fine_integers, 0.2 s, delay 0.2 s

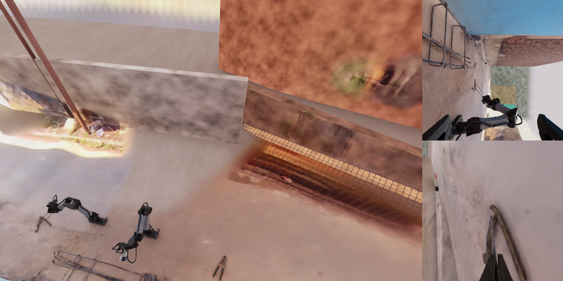R 55 -825 136, 12 -81 -58, -41 49 -77, 5. L 274 161 260, 47 -88 -2, 2 -1 100, 92. Camera 646 1150 2292, -68 -16 -71, -22 98 0
5538,-82521,13585,6596,-26337,13978,498,27393,16131,25983,15472,4028,3715,9218

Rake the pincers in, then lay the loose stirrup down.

2444,-76675,14100,6836,-26668,13653,0,27384,16129,25958,15472,4042,3734,9284
